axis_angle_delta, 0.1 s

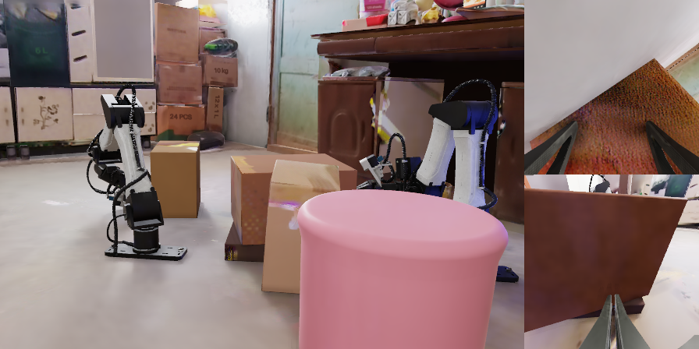R 225 -123 125, 2 99 -11, 100 -2 0, 5. L 391 521 49, 52 -65 -55, 80 15 58, 89. Camera -1049 4 439, 98 10 -20, 10 -99 2

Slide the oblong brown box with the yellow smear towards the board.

right position: 0.0 0.0 0.0; rotation: -0.09 0.00 -1.00 0.1; gripper: 0.5
left position: 0.7 -5.7 1.1; rotation: -0.62 -0.41 -0.68 4.1; gripper: 9.0
